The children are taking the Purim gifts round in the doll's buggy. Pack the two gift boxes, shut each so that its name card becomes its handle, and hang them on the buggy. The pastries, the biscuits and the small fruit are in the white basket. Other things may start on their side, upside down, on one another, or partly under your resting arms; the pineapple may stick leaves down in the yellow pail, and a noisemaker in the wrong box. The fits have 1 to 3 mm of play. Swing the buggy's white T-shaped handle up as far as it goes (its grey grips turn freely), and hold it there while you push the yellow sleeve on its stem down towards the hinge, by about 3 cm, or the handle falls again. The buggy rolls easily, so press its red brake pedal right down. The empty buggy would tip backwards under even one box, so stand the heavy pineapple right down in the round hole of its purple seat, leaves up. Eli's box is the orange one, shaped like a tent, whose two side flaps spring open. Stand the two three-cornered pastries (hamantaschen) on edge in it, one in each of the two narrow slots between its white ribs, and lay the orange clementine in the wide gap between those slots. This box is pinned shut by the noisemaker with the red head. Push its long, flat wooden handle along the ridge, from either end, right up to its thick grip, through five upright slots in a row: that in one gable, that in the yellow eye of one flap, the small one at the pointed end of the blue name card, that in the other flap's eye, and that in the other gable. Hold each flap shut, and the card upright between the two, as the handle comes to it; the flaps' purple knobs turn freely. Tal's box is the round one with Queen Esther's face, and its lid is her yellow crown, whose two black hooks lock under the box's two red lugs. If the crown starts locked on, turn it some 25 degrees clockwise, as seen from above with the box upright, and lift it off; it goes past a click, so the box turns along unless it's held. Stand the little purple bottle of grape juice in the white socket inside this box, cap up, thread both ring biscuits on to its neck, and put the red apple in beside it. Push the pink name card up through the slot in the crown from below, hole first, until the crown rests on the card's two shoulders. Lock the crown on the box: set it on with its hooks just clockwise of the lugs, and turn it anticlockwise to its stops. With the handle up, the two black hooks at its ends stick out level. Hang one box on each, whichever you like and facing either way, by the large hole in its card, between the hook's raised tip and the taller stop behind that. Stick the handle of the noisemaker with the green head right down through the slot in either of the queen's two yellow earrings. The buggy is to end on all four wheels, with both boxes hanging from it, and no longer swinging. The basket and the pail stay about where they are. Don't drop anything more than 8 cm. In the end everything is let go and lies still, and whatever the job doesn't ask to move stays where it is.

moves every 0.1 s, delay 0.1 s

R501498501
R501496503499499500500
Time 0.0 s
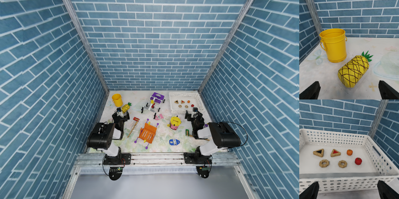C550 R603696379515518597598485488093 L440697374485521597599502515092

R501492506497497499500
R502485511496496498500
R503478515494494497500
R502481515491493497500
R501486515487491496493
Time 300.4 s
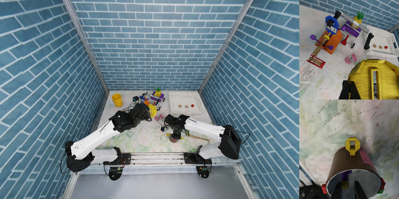C550 R554705323503600502525497597022 L495645341525562574593463500004

R521462532506511500500
R522472533506511499500
R517481522504506499500
R514483524504506500505
R515484528504507500505
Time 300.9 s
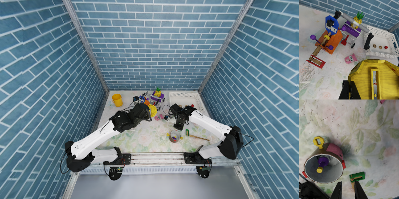C550 R559694336501599510541490591023 L495645341525562574593463500004

R517480538506510501500
R512483529506506501500
R512484529506506501500
R513485532506507502500
R517484542507510504500
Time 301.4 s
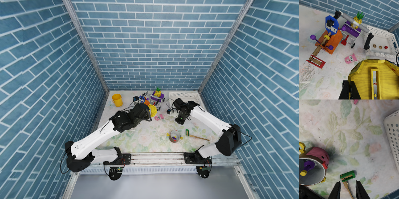C550 R564690347501599515552487584026 L495645341525562574593463500004

R518484545507511504505
R517485545507511505505
R516486546507511506500
R511488532506507505500
R510489532505507506500
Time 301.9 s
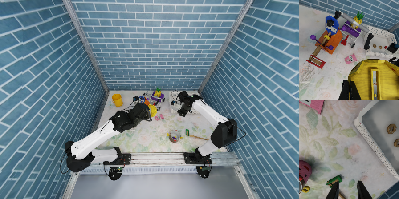C550 R572687364501598521567484573031 L495645341525562574593463500004

R511489534505508507500
R516489543506511508500
R512491532505508506500
R512492531505509506500
R514493533505510507500
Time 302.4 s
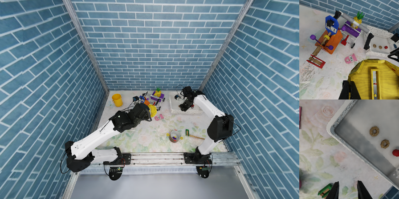C550 R577687376499597524576485564031 L495645341525562574593463500004

R521494541505513508500
R527498541505515508506
R528501538505515508506
R528502536505515508500
R529504533505516507500
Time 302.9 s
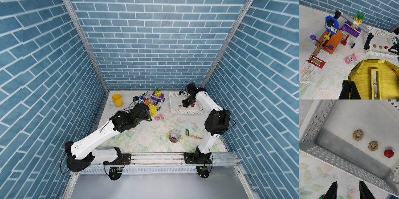C550 R587689389498596526586489549036 L495645341525562574593463500004

R531507532504516506500
R533509529504516506500
R535511526504515506505
R536512523503515505505
R536512522503515505500
